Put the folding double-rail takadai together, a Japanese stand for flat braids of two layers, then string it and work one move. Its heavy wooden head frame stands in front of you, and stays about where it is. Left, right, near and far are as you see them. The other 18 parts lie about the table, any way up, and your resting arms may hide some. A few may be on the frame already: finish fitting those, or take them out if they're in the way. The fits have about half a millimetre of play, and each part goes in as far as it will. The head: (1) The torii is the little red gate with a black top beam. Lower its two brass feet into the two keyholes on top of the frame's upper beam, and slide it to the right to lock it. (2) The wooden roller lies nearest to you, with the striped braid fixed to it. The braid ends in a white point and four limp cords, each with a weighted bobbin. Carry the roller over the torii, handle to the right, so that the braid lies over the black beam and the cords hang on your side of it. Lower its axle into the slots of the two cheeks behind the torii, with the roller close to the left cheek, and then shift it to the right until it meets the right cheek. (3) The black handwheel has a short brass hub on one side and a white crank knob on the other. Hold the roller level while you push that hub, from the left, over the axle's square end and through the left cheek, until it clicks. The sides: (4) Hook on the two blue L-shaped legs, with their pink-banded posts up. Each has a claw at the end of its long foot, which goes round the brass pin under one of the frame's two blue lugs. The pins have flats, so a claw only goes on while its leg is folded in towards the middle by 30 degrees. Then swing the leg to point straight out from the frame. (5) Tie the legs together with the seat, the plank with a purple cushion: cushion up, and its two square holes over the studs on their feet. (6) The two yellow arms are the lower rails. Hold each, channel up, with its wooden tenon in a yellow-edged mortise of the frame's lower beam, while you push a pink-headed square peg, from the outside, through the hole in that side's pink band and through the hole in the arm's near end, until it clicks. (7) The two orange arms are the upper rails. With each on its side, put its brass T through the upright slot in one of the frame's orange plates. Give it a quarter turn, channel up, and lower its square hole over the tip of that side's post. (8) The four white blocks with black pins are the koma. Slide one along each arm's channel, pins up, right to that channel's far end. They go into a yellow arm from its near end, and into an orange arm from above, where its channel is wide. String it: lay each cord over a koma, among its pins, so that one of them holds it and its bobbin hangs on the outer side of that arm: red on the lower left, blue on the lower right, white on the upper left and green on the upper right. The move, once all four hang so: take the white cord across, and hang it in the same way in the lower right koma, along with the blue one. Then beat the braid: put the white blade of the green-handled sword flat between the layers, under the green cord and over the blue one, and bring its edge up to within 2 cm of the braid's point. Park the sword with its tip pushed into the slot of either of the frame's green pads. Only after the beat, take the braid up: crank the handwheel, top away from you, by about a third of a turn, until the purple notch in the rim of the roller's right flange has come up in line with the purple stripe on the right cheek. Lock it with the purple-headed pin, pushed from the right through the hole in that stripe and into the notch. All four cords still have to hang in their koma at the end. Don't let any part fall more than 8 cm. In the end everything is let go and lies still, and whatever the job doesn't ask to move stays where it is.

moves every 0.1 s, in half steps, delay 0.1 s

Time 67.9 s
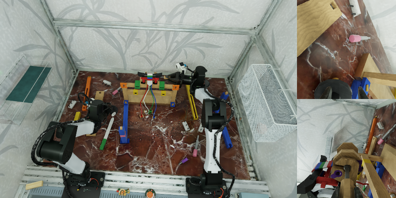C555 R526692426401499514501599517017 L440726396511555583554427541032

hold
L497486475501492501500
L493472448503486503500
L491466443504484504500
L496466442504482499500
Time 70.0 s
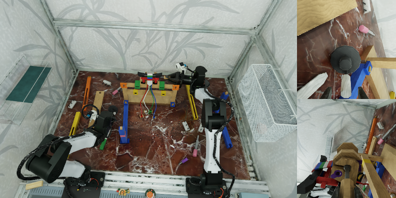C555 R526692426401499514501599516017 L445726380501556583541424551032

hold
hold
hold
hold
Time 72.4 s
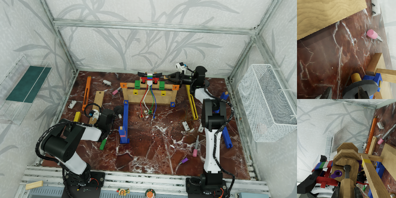C555 R526692426401499514501599517017 L444735388497557582538425553032

L507492530504506499500
L509492528504506499500
L507490524504506499500
L509488520504506499500
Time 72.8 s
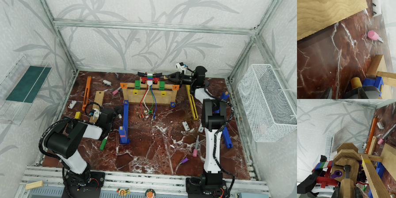C555 R526692426401499514501599517017 L443735390497557582538424553032

L509488517504506499500
L510488516504506499500
L509488514504506499500
L509488514504506499500
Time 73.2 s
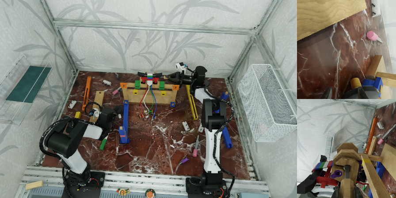C555 R526692426401499514501599517017 L443735391498556583538424553032

L509488514503506497500
L507490513
L507490513
L507490513
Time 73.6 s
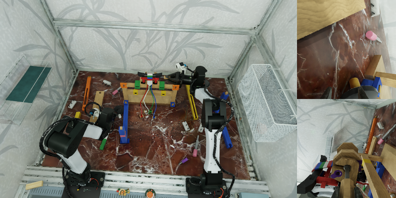C555 R526692426401499514501599517017 L444735391498556583538424552032

L507490513
L507490513
L507490513
L506490511
L504494507
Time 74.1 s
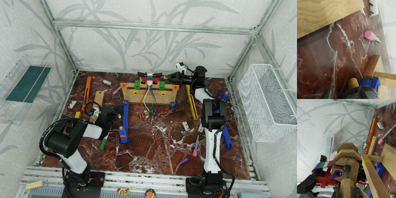C555 R526692426401499514501599516017 L444734392500555583538423551032

L503498503
hold
hold
L501500501500500503468
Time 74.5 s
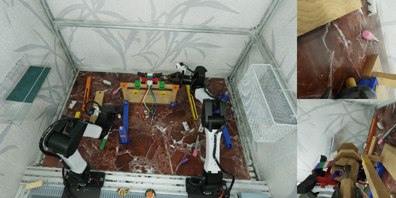C555 R526692426401499514501599516017 L444734392500555583538423551032

L501500501499500501468
L500500500499500501487
hold
L500504497
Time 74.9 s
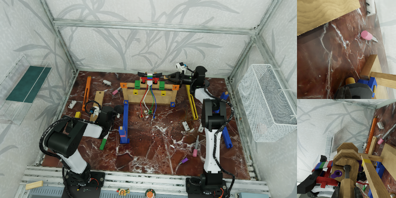C555 R526692426401499514501599516017 L444733393500555584538422550000

L500504497
L500472497
L500440497
L500408514504512496500
L502392530508524491500
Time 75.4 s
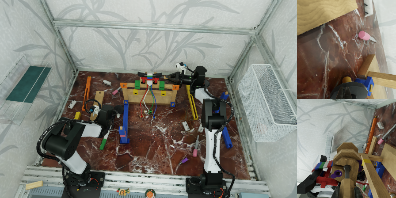C555 R526692426401499514501599516017 L445725394502553585538421548000

L499416544506536489500
L506440551503546489500
L516456555503554486500
L523462559507560484500
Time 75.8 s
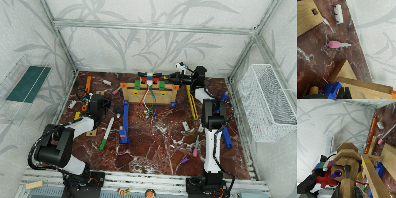C555 R526692426401499514501599516017 L441711405517546587538415537000

L527470558508562483500
L531468556510564482500
L536458555513564479500
L538448552515562479500
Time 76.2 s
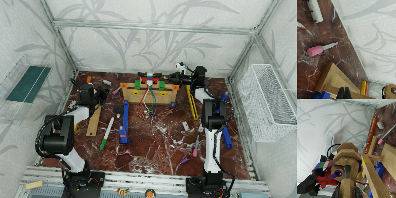C555 R526692426401499514501599516017 L441707417542540582538411524000

L544446541514562477500
L548448531513560476500
L555446518511560474500
L559446508511558474500
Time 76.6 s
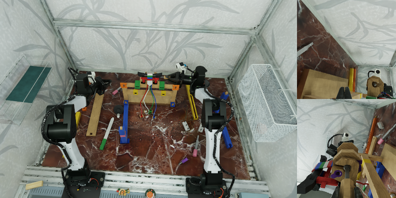C555 R526692426401499514501599516017 L446699427566527570532405506000

L565448497511556474500
L569448490511552472500
L573458486511548472500
L578464484511546474500
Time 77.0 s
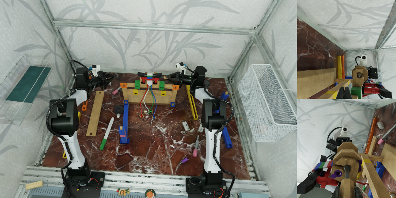C555 R526692426401499514501599516017 L453693429582514555520402495000

L581474484513546476500
L575478484513542479500
L551482486510530484500
L541486487507528487500
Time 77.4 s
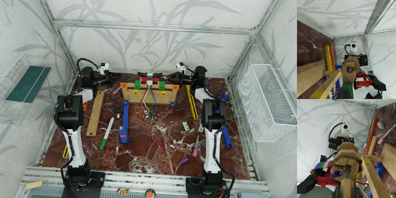C555 R526692426401499514501599516017 L464693429592503538508401487000

L537484491507528490500
L538488496506528491500
L534498491503522494500
L531502489499522496500
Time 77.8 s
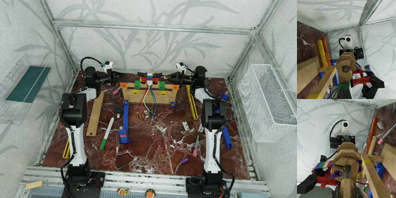C555 R526692426401499514501599516017 L468691429596497528502402482000

L527500493497520497500
L525500497499520499500
L521502496496516499500
L521506493494514500500
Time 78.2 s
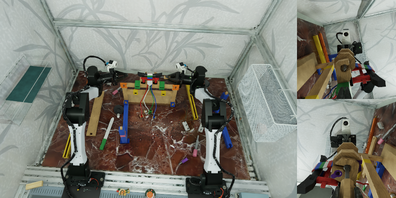C555 R526692426401499514501599516017 L471691429598496520500402481000

L520508494494514500500
L517508497494512500500
L516508499494510500500
L513508496492506500500
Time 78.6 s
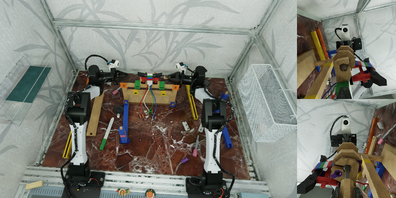C555 R526692426401499514501599516017 L473692428599496514499402480000

L510506496493504499500
L508504497494502500500
L508504497494502500500
L510506499494502500500
